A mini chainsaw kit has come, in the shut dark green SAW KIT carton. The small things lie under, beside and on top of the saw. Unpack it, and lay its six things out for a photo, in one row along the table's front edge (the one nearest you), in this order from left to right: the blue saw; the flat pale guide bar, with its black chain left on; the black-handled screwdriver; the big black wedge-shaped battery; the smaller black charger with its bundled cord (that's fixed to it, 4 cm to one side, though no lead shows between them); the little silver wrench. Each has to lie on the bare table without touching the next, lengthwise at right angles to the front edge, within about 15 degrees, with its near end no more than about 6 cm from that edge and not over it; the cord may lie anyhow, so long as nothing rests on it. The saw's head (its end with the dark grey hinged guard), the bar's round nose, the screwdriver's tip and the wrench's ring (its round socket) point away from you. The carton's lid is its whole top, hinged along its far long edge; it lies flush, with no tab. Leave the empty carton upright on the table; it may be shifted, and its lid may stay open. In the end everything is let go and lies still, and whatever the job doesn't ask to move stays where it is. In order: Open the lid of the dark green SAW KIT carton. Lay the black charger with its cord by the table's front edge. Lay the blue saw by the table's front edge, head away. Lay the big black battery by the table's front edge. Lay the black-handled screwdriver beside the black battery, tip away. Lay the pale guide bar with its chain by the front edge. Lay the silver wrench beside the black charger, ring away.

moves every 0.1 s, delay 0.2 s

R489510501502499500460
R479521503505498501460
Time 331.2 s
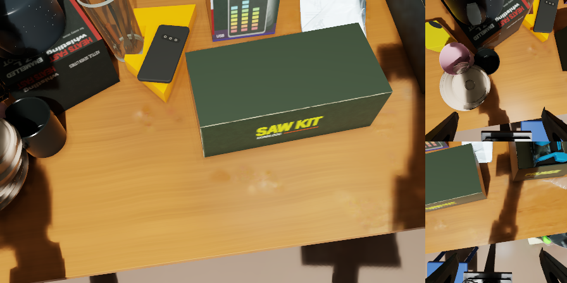C563 R587602318500589546600500499092 L419605321502590544600500496092

R470527501507497501460
R476516498506499501460
R476515498507500501460
R475518503509500500478
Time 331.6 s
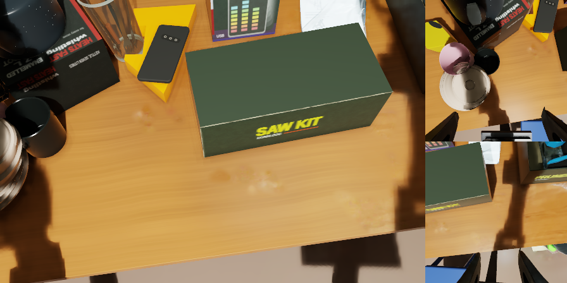C563 R581610320497587550600501504032 L419605321502590544600500496092

R470524502508499500500
R471525503508500501500
R471524504508501501500
R472524503508501501500
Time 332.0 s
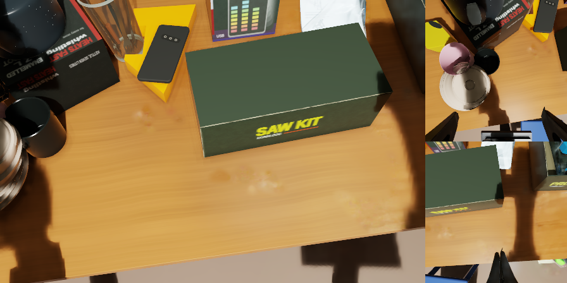C563 R571617322494581558600501508000 L419605321502590544600500496092

R473524503509501501500
R474524503509501501500
R474524503509501500500
R474525504508501500500
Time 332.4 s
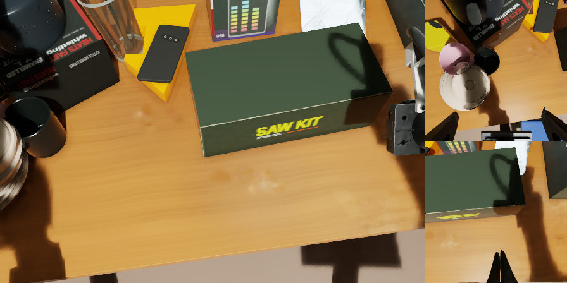C563 R559628325490574566599501513000 L419605321502590544600500496092

R475526505508502500500
R476528506507502499500
R484523504504503498500
R484523504504502498500
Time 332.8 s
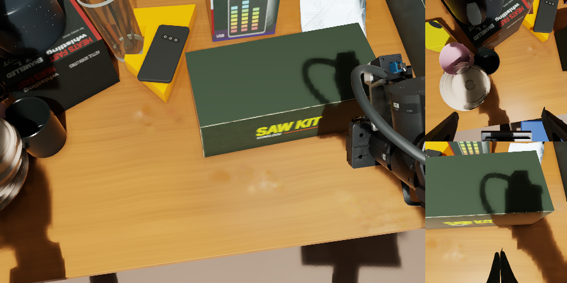C563 R548637328487567573599501516000 L419605321502590544600500496092

R479520507508501500500
R476523507508500500500
R485520502504501499500
R488514504504502499500
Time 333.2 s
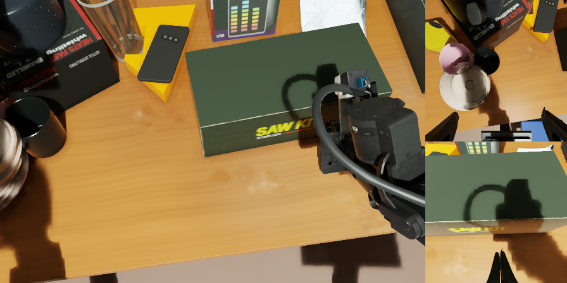C563 R542643330486562577598500518000 L419605321502590544600500496092

R488508507506502500500
R487508506505501500500
R491510504503501499500
R492506503503501500500
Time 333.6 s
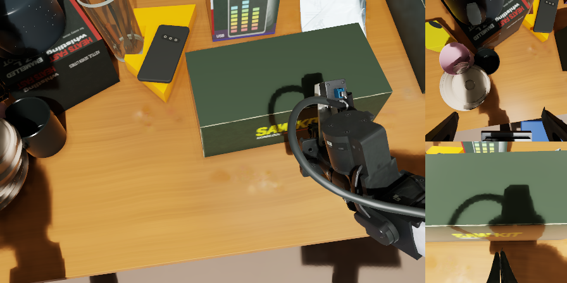C563 R536649333485558580598499519000 L419605321502590544600500496092

R492505503503501500500
R492504502503501500500
R493504502503501500500
R493504502503501500500
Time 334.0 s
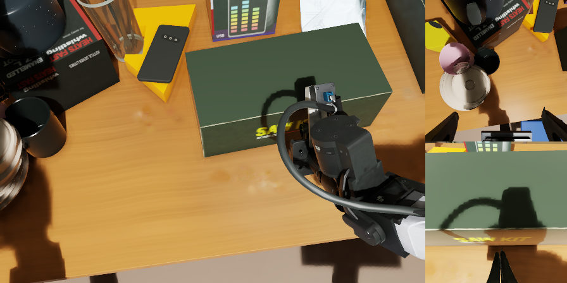C563 R533651334485555582598499519000 L419605321502590544600500496092

R494504502
R496503500
R498501499
R498498499
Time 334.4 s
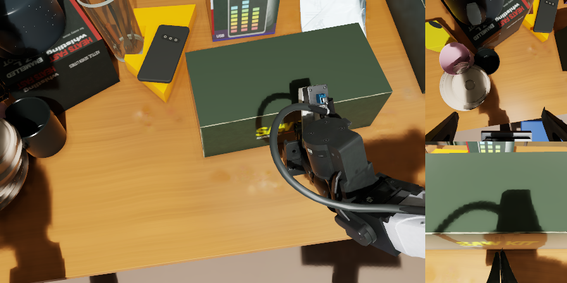C563 R531652335485554583598498519000 L419605321502590544600500496092

R498498499
R498499499
hold
hold
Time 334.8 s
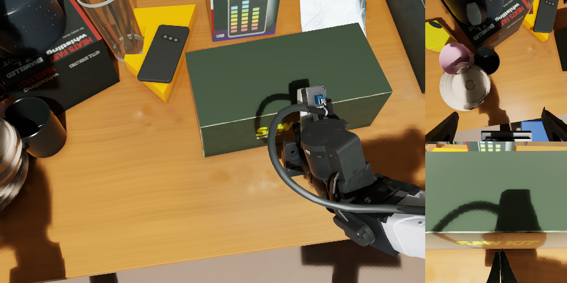C563 R531652335485553583598498519000 L419605321502590544600500496092

hold
hold
hold
R496494513502500501500
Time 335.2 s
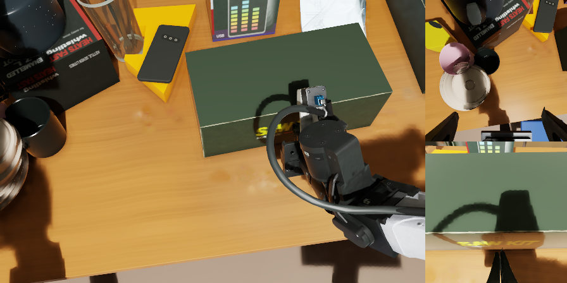C563 R531652335486553584598498518000 L419605321502590544600500496092

R492487525503501502500
R491488531503501502500
R489483534504500502500
R493477524503499502500
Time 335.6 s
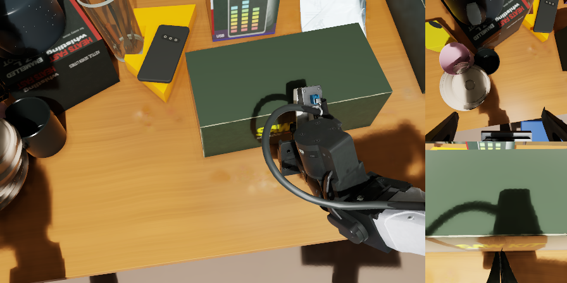C563 R530653337486553584598498518000 L419605321502590544600500496092

R495467519504499503500
R497460516505499504500
R497456515506499504500
R497451514507500505500
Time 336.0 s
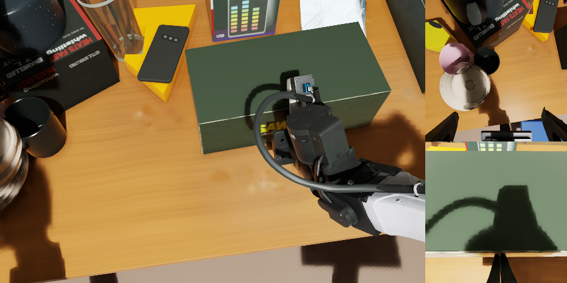C563 R528654340487556582598497518000 L419605321502590544600500496092

R497447515508500505500
R495447524508500505500
R493449532508500505500
R491438541509500505500
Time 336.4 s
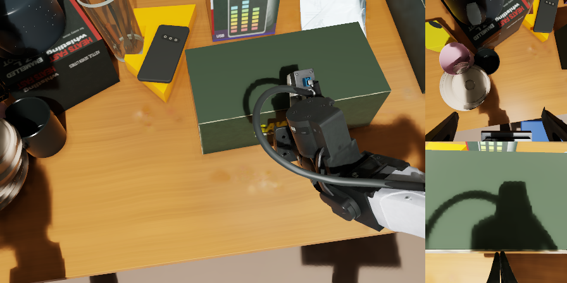C563 R529651340488559580598495519000 L419605321502590544600500496092

R492440539511501506500
R492428544513501506500
R497438535511502505500
R498442537507501503500
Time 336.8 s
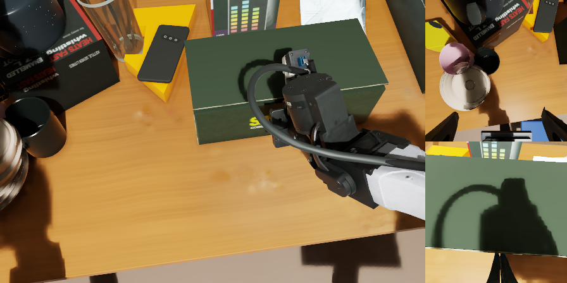C563 R526642347486558580598497519000 L419605321502590544600500496092

R497448538503500500500
R493443550504499501500
R490441556505498502500
R491454553504498502500
